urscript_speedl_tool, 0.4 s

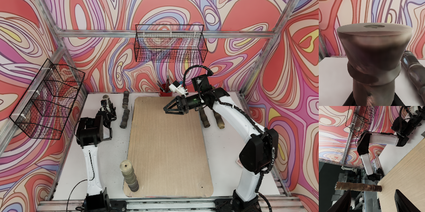R 38 576 446, -95 25 -20, 14 89 43, 65. L -328 848 698, -9 8 99, 100 0 9, 36. Camera 894, 0 78 63, 100 -1 0

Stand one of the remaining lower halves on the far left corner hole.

speedl(in_tool([0.002, -0.006, -0.001, 0.02, 0.00, -0.03]), a=5) # right
rq_move(67) # right
speedl(in_tool([0.111, 0.037, -0.049, -0.11, 0.11, 0.40]), a=5) # left
rq_move(170) # left
